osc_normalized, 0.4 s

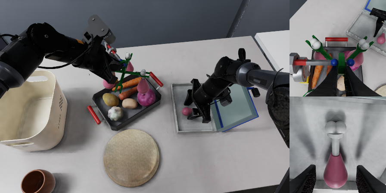R 360 -238 32, 0 31 -95, -100 5 1, 51. L 435 -1 227, 31 -63 -71, -89 -45 1, 8. Camera 60 -30 639, 53 -7 -85, -14 -99 0

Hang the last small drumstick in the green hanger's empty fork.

[-0.003, 0.005, -0.004, 0.010, -0.006, 0.002, 0.14, 0.000, 0.000, 0.000, 0.000, 0.000, 0.000, 1.00]
